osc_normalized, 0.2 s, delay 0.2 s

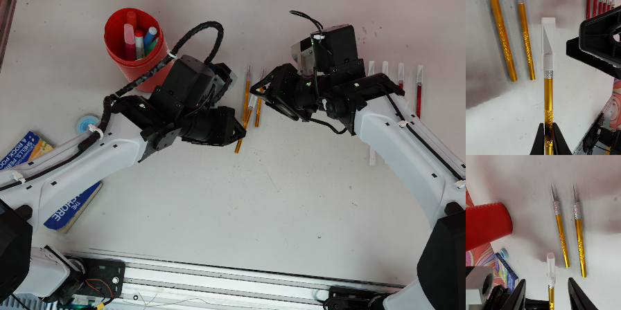R 387 -32 84, 15 67 -73, -20 -70 -69, 43. L 310 9 70, 11 -67 -73, -11 -74 67, 7. Camera 140 4 746, 18 2 -98, 11 -99 0

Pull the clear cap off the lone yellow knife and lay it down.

[0.003, 0.002, 0.000, 0.000, 0.000, 0.000, 0.07, 0.000, 0.000, 0.000, -0.001, -0.006, 0.003, 1.00]
